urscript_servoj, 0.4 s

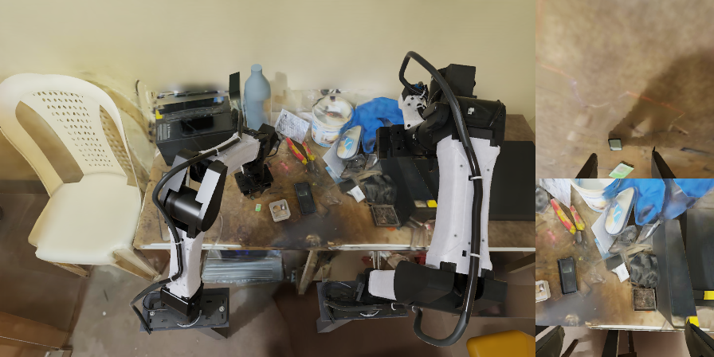R joints -14 77 99 -85 -5 -11, 269 -282 308, 47 -2 -88, -3 -100 1, 92. L joints -29 119 86 -60 1 -48, 328 48 26, -3 1 -100, 33 -94 -2, 38. Camera -127 27 845, 53 -2 -85, -5 -100 0
servoj([-0.2489, 1.3385, 1.7276, -1.4850, -0.0870, -0.1973]) # right
rq_move(0) # right
servoj([-0.5087, 2.0687, 1.5003, -1.0440, 0.0103, -0.8419]) # left
rq_move(149) # left

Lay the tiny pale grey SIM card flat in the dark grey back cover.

servoj([-0.5000, 2.0564, 1.4550, -1.0062, 0.0070, -0.8506]) # left
rq_move(148) # left
